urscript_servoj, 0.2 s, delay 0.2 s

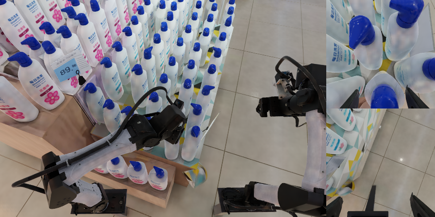R joints -13 76 98 -85 -5 -12, 267 -353 303, 46 -1 -89, 1 -100 2, 92. L joints -59 86 81 -51 -15 -21, 239 5 226, 52 -33 -79, -54 -84 0, 62. Camera -104 33 895, 54 1 -84, -1 -100 -2
servoj([-0.2197, 1.3335, 1.7155, -1.4911, -0.0812, -0.2118]) # right
rq_move(0) # right
servoj([-1.0249, 1.4979, 1.4220, -0.8892, -0.2670, -0.3607]) # left
rq_move(83) # left

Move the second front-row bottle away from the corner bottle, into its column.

servoj([-1.0389, 1.4785, 1.3648, -0.8498, -0.2897, -0.3754]) # left
